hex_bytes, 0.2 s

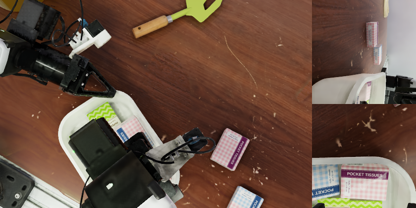R 0 653 19, 21 97 15, 56 1 -83, 72. L -89 685 170, 88 32 -35, 27 -94 -18, 4. Camera 760, 0 98 21, 100 0 0

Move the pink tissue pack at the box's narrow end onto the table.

7D47C77F97F08048364107FA7FB807800800800F56
